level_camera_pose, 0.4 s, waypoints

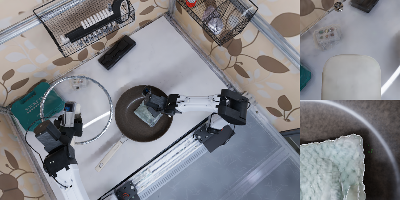R 12 992 259, -35 91 22, 72 11 69, 8. L -316 766 166, -4 64 77, 97 20 -11, 38. Camera 1041, 0 96 29, 100 0 0
R503748315465591522572511569008 L421691291496564577597520489038

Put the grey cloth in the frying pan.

R504750317466591522570510570000 L421691291496564577597520488000
